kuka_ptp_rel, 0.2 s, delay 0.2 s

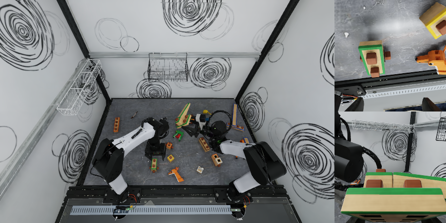R joints 21 90 35 63 -47 3, 325 -45 239, 36 93 9, 93 -37 5, 63. L joints -39 96 75 -82 15 -33, 163 115 117, -32 -8 -94, -7 -99 11, 65. Camera -126 65 886, 64 -1 -77, 0 -100 1

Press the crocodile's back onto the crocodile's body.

R: PTP_REL {A1 -0.13, A2 0.16, A3 0.15, A4 0.16, A5 -0.19, A6 -0.08}
R: GRIP(50.2)
L: PTP_REL {A1 -0.11, A2 -0.10, A3 -0.27, A4 0.11, A5 0.00, A6 0.20}
L: GRIP(65.3)
